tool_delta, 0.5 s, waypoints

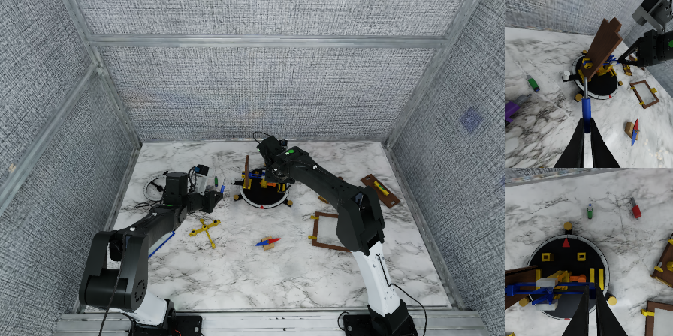R 101 775 590, 7 87 50, 99 -1 -13, 8. L -114 767 500, 62 53 57, 78 -41 -47, 10. Camera 885, 0 78 63, 100 0 0

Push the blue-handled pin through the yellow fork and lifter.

R500500500500500500492 L485539551494460440490
